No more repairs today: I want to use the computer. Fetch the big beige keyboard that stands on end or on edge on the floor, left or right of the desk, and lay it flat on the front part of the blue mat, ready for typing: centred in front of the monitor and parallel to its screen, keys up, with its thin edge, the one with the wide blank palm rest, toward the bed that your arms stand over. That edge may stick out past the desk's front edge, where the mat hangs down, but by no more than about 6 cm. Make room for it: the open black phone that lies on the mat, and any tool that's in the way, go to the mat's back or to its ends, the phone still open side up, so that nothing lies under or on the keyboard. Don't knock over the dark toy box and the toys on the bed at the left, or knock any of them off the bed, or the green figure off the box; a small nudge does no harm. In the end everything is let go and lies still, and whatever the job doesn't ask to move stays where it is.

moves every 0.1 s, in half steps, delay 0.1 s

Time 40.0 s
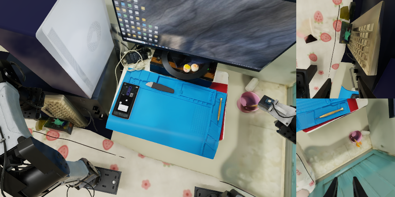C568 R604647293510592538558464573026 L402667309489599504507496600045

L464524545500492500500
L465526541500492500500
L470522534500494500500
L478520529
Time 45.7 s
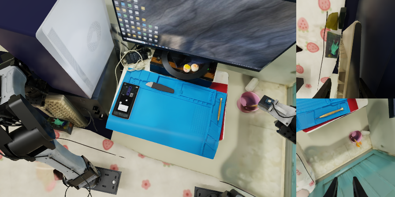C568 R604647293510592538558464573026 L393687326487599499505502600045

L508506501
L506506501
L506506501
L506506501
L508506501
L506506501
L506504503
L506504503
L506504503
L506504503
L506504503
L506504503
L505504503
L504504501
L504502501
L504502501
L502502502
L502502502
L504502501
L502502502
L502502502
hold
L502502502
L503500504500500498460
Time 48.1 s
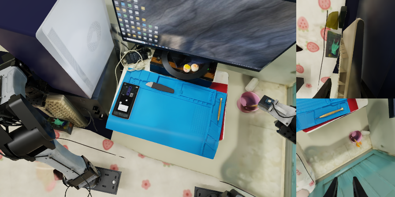C568 R604647293510592538558464573026 L394688325488599499505502600044

L502500502500500498460
L502500502500500498474
L502500500500500498474
L502498500500500498474
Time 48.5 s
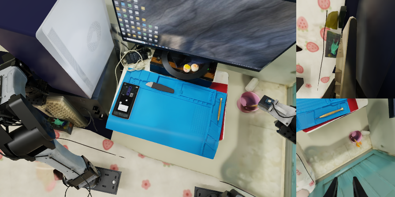C568 R604647293510592538558464573026 L394688326488599499506502600027

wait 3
L502490502500502500490
L502482502500504500490
L500470502500508500490
L498460502500512502490
L497446505501514504490
L497434505503516504490
L495420505505518505490
L493408507507518507490
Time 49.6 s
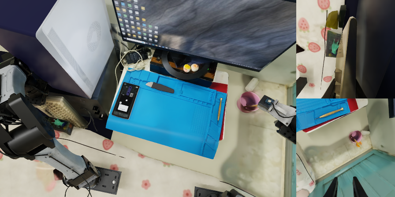C568 R604647293510592538558464573026 L394686325489599497511504599027

L491398507507514509490
L491388507508512511490
L489380506508508513490
L489376506510506515490
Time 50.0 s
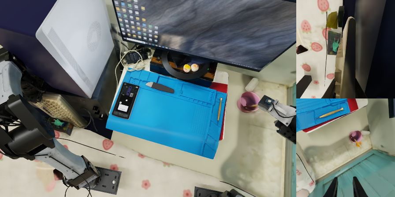C568 R604647293510592538558464573026 L394679326490599497515505599027

L489372506510506515490
L490372503510506517490
L490372501510504517490
L490376501510504515490
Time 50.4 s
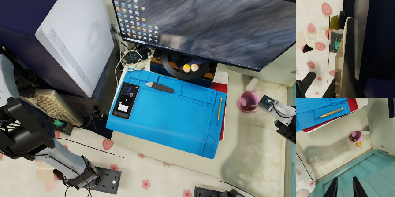C568 R604647293510592538558464573026 L393667326487599497516505599027

L492386501510504515490
L492398501510502513490
L496414499510502513490
L496422499510502511490
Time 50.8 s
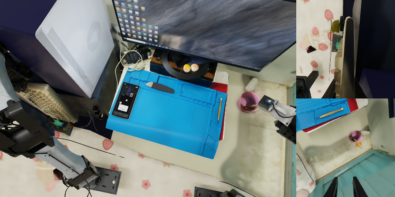C568 R604647293510592538558464573026 L392657327486599497517505598027

L496434499510500511490
L494442501510500511490
L494450501512500512490
L494450501512500512490
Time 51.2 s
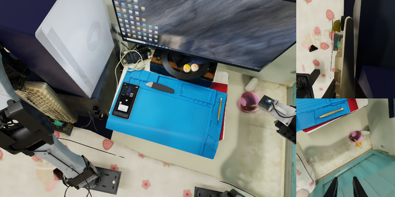C568 R604647293510592538558464573026 L392655327486599496518506598027

L494452501512500512490
L494452503512500512490
L494450501512500512490
L494452501512500512490
L494450501512500512490
L494450501512500512490
L492452501512500512490
L494452501512500512490
L494452501512500512490
L500500500500500500490
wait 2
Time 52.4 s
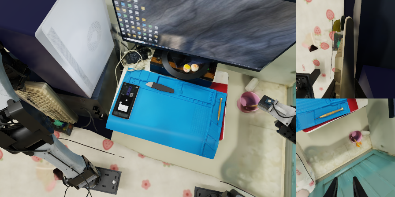C568 R604647293510592538558464573026 L392656326487599495518507598027

L498490502
L498490500
L498490500
L498492500
L500498500500500500490
L500500500
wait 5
L496486501506500503490
L494470499513500506490
L493452495521500509490
L492436489528500512490
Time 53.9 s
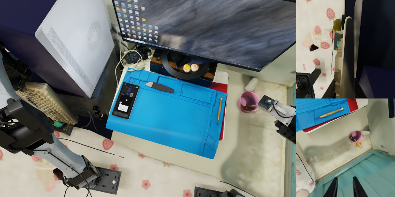C568 R604647293510592538558464573026 L392656326487599495518507598027

L499418476530514516490
L503400465535528519490
L510396454529542520490
L514400443521550523490
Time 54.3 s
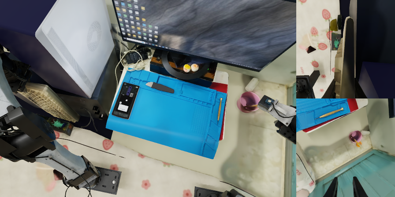C568 R604647293510592538558464573026 L395652324486599506527498596027

L518418441511554523490
L522436442507556519490
L525444446505556520490
L525446448505556520490
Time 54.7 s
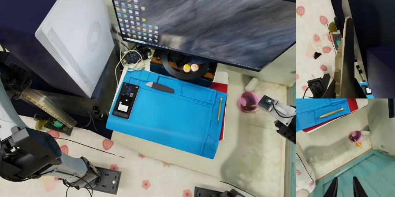C568 R604647293510592538558464573026 L399648317485598510552499586027

L525446448507558519490
L526446452507558521490
L526450454507558519490
L526456454507558519490
